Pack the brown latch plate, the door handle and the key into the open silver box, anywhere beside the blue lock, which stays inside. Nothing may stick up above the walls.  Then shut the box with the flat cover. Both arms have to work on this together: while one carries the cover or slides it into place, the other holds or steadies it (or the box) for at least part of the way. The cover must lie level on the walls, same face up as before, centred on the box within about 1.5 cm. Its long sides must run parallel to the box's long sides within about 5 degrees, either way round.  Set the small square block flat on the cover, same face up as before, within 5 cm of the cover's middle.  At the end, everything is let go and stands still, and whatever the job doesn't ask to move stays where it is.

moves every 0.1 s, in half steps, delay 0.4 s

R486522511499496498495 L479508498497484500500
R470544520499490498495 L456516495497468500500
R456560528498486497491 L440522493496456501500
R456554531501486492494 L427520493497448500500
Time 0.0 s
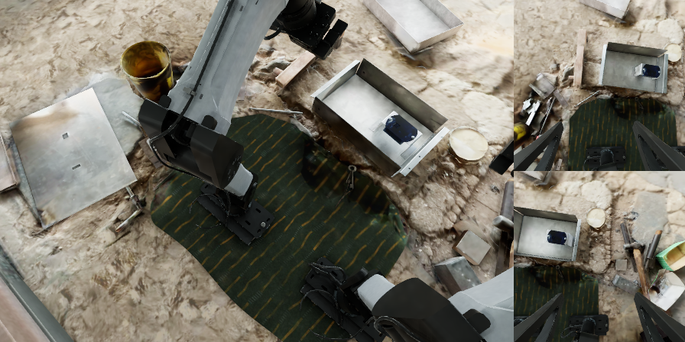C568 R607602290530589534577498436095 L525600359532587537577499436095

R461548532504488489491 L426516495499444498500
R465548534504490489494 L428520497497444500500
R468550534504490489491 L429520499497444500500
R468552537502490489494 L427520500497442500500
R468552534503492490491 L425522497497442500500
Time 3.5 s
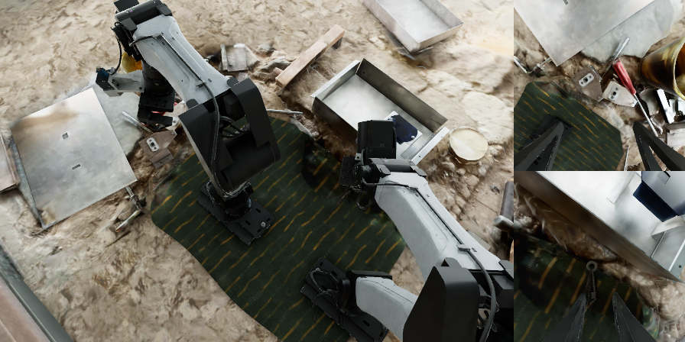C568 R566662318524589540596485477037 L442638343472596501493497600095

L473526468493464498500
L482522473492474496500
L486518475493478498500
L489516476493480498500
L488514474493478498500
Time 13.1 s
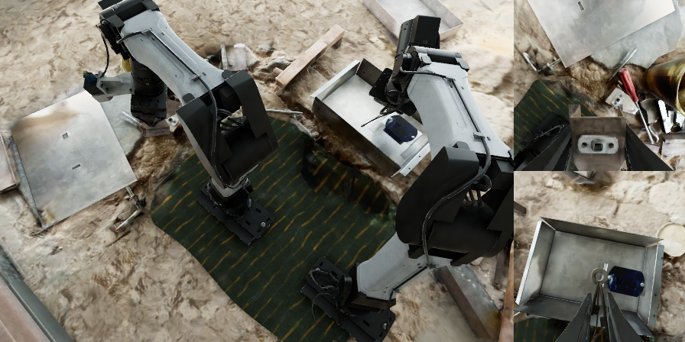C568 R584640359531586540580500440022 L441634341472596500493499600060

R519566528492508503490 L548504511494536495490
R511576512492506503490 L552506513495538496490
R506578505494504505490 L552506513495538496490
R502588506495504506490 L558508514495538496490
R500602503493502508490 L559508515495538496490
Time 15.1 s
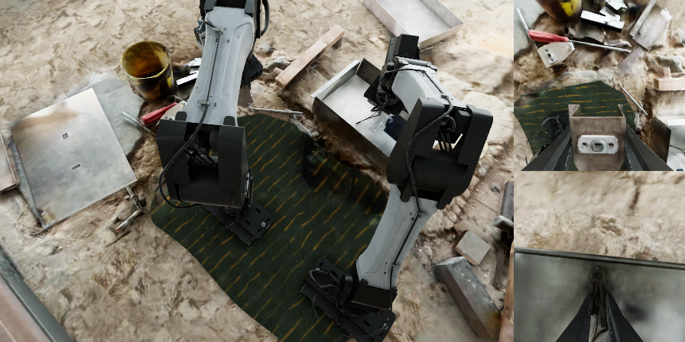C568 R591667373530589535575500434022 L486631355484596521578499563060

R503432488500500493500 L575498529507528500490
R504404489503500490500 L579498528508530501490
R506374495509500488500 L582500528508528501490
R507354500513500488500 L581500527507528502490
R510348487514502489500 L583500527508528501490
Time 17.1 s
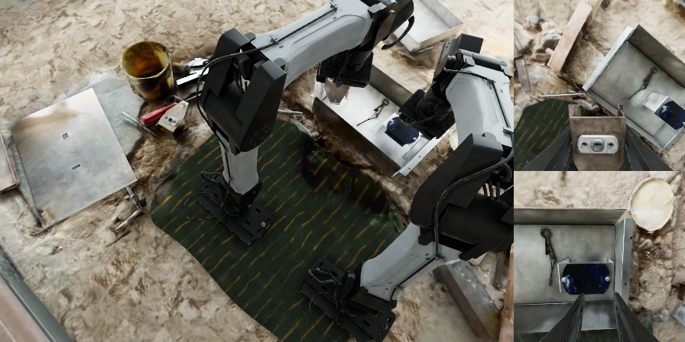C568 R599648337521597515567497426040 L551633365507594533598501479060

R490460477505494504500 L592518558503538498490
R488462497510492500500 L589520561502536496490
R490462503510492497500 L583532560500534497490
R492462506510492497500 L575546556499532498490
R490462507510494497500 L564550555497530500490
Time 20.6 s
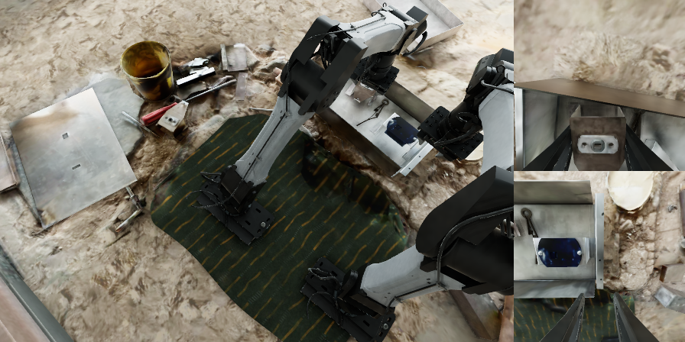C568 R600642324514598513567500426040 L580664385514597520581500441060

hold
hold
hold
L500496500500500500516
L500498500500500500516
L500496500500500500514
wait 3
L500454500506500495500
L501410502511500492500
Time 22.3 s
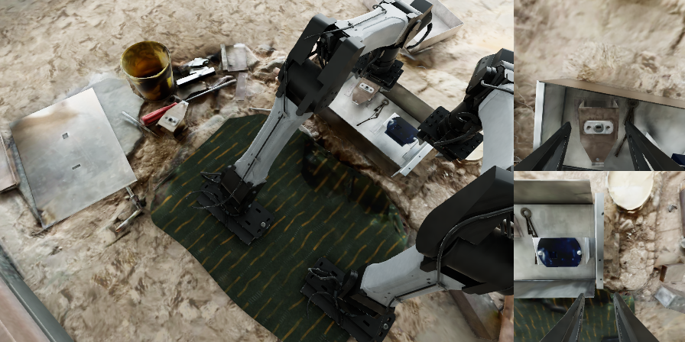C568 R600642324514598513567500426040 L580652385518595524581500441074

L404508480495458504495
L411498482500458500500
L411490482502458499495
L411488482503458498500
L415492484503458498500
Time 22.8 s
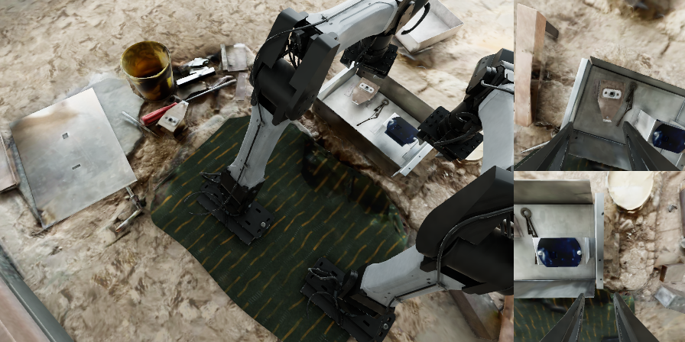C568 R600642324514598513567500426040 L565643380514595528590500456066

L411496482502458499500
L410498480502458499500
L410498480500458500500
L408498477500458500491
L405500474498458501491
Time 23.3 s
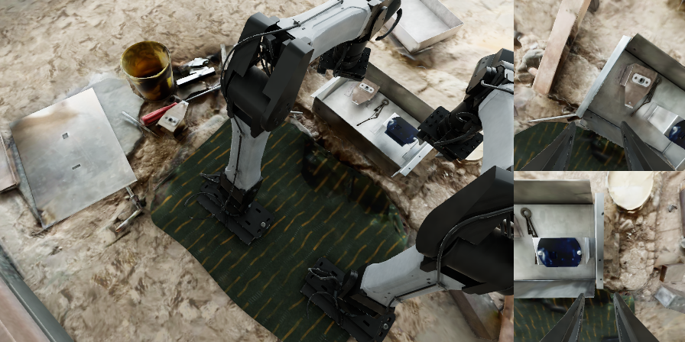C568 R600642324514598513567500426040 L550642375508595530597499476061

L406504468497460502500
L403504468495460504500
L403506468495460504500
L405506467495460506500
L405508464495460506492
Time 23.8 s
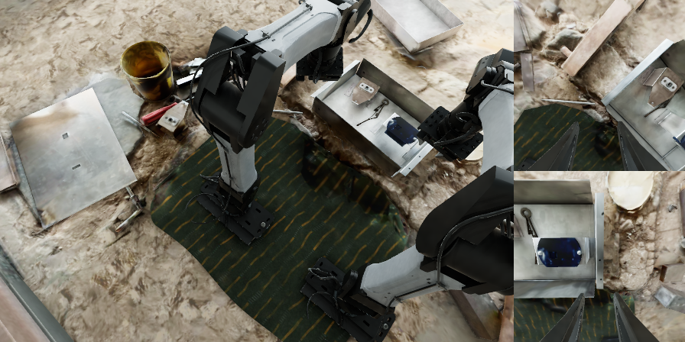C568 R600642324514598513567500426040 L534641372503595531600497500053

L404508462494460505492
L404510462494462505495
L404508460494460505500
L406508458494460505500
L414510460492464506500
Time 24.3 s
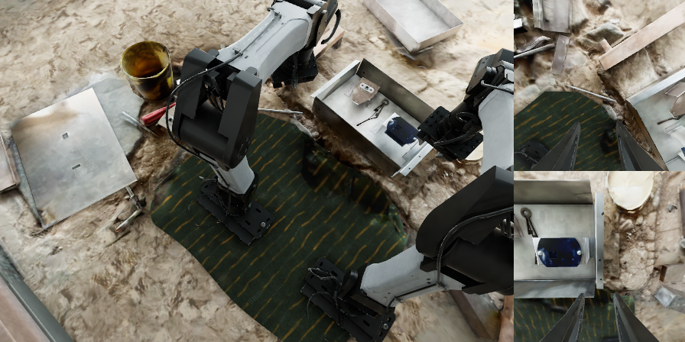C568 R600642324514598513567500426040 L517640368496596529597496524048

L413510458492462506494
L412512456491460504494
L420512458491464504500
L421512455492462503500
L419512453492462503500
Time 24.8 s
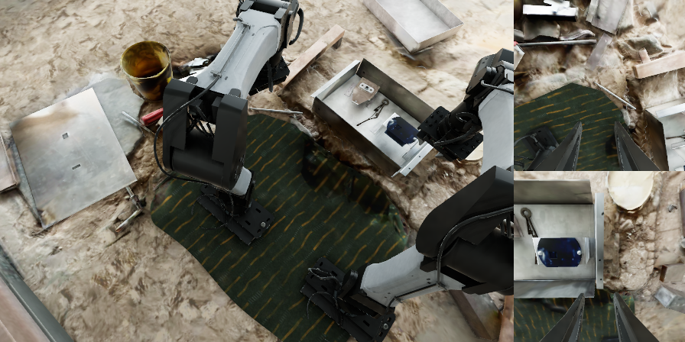C568 R600642324514598513567500426040 L500640363490596526588496548044

L429512456492466503500
L429510456492464503500
L428512454492462503500
L437512457492468503500
L437512453491466502500
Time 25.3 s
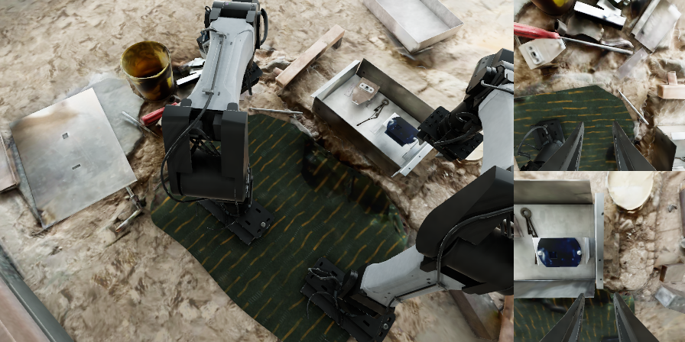C568 R600642324514598513567500426040 L484640358484596521573497568040

L433512451493462500500
L443512455493468500500
L444514452493468500500
L443514451493466500500
L453514455493472500500
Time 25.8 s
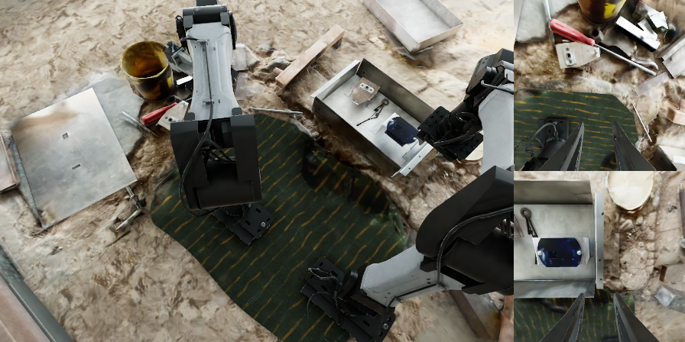C568 R600642324514598513567500426040 L468639352479597515552498586040

L453516451493470500500
L451520445493466500500
L457520450494470499500
L455520444496470501500
L454520442496468501500
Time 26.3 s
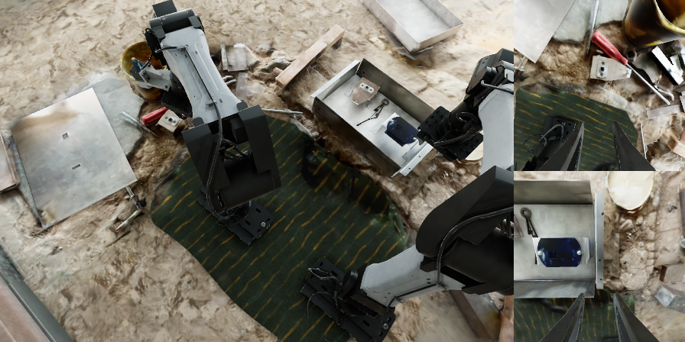C568 R600642324514598513567500426040 L457640346476597510531498595040

L460520447496472501500
L461522442497472500500
L460526437497470500500
L464526439497472500500
L467528437498472501500
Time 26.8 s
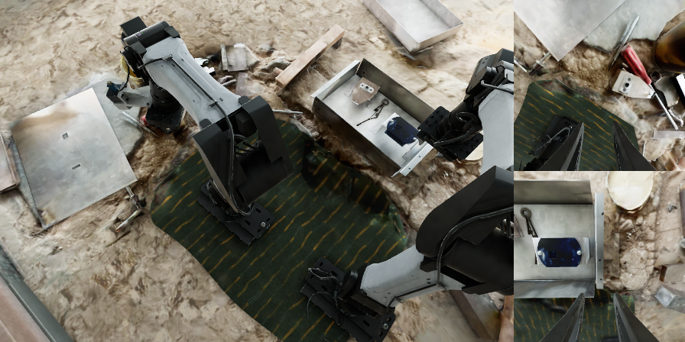C568 R600642324514598513567500426040 L447642336475597503508499600040

L469530433498474501500
L470530430498472501500
L471530429498472501500
L470530430500474500500
L471534429500474500500
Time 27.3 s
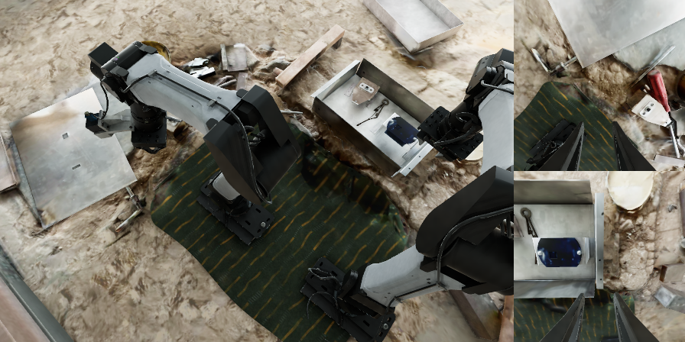C568 R600642324514598513567500426040 L438646323476597496483500598040

L470536427499474498500
L473538431499474498500
L473538435499476498500
L482530456499484498500
L485528464500488497500
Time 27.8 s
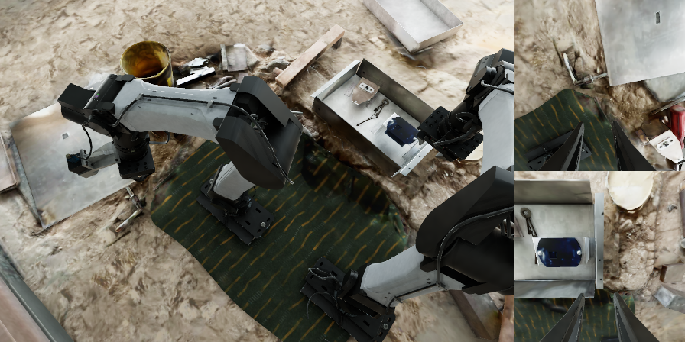C568 R600642324514598513567500426040 L431649308476597490462500592040

L487526467500488497500
L488524464500488497500
L490522470499490498500
L492518479500492500500
L494516482500494500500
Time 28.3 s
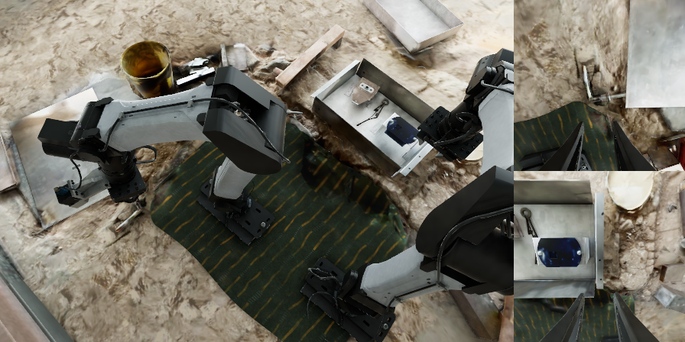C568 R600642324514598513567500426040 L426653297478597486447500585040

L494516482500494497500
L497518482500494497500
L495518484500494497500
L495512486
L496510491
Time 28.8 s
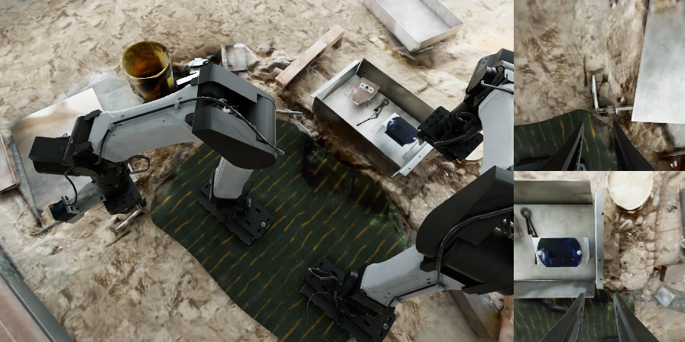C568 R600642324514598513567500426040 L424655292479597485441500581040

L499508496
L500508497
L500508497
L500508497
L502508499
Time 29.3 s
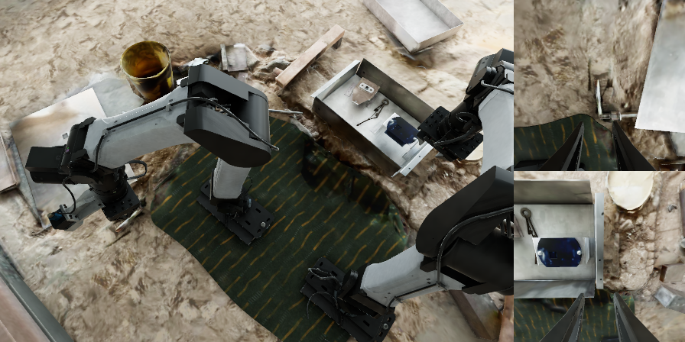C568 R600642324514598513567500426040 L423657289480597484438500579040

L502508499
L503506500
L504506499
L506504501
L506504501
L503504500
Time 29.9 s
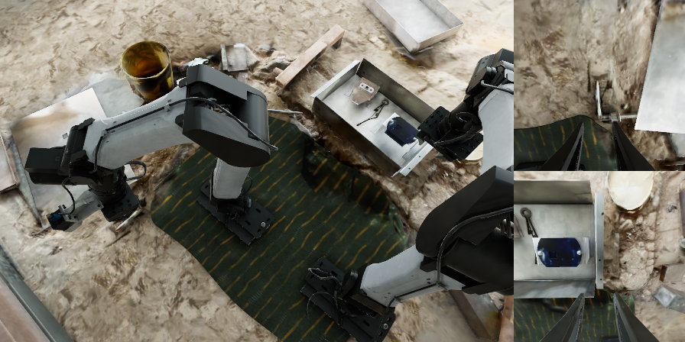C568 R600642324514598513567500426040 L423657289480597484438500579040

hold
hold
hold
L499526498498494497500
L495550496494490495500
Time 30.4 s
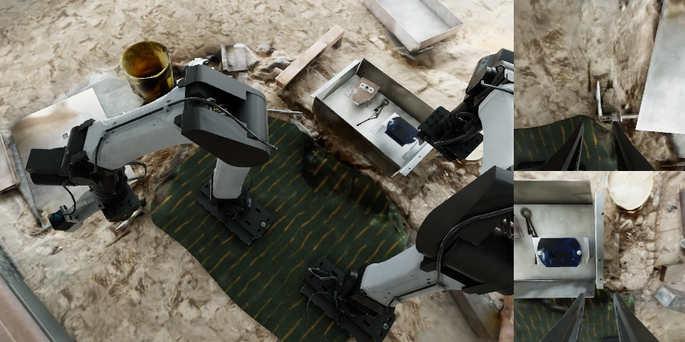C568 R600642324514598513567500426040 L423658289481597484438500579040

L492570496491488492500
L487572492488484494500
L481554494488488501500
L481540494490490507500
L482516493493494510500
L485504494494494509500
L491500494494496505500
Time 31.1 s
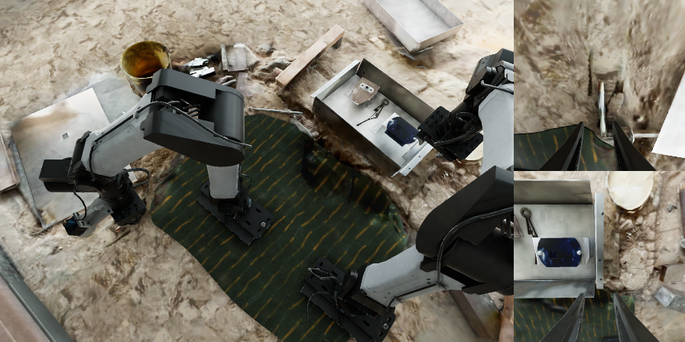C568 R600642324514598513567500426040 L424670289490598482436507576040

L496498495494496502500
L499498496
hold
L499500498497498500461
L499500498497498500461
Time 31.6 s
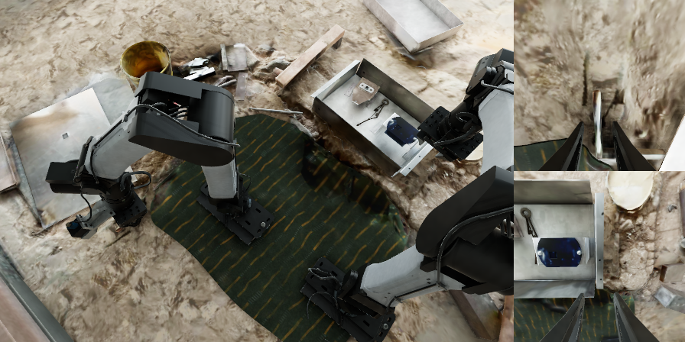C568 R600642324514598513567500426040 L422674288487597480434506575040

L500500500500500500484
L504500499499500498492
L504500499499500498492
L504500499499500498492
L508498491
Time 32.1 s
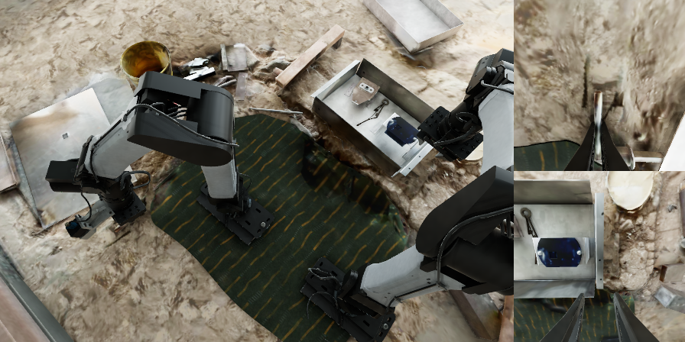C568 R600642324514598513567500426040 L421673288486597478432507573010

L514496479
L519496473
L525494466
L523454470
L520414477
L512378486
L500356487501506504492
L506396491
L516446495
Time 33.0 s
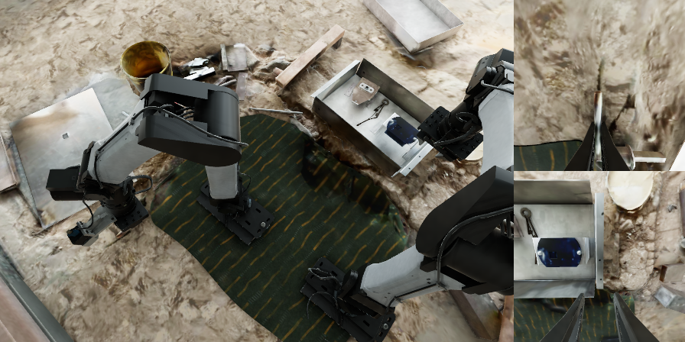C568 R600642324514598513567500426040 L426670284489597478431509572010

L521484502502504493492
L513490500
L500488500
L494488499
L494488499
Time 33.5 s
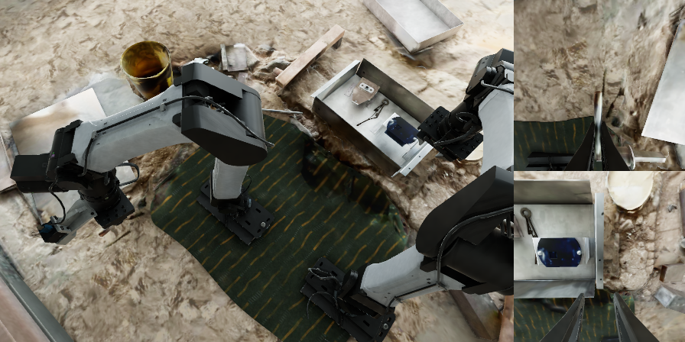C568 R600642324514598513567500426040 L424653282486596477432508573010

L492488499
L491488502
L492492503
L495496504
hold
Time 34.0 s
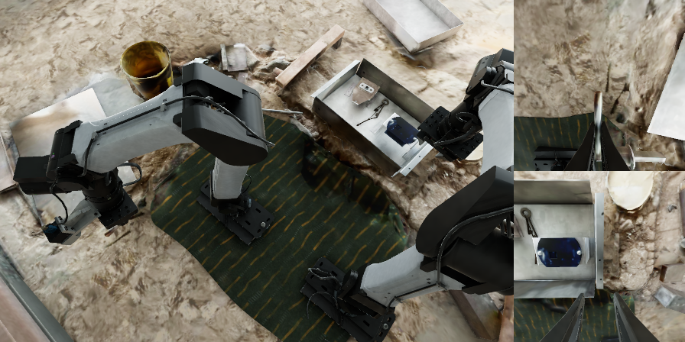C568 R600642324514598513567500426040 L426653282489597477433510574009

hold
hold
L509494528501504502492
L519486556501508502492
L531482574501512502492
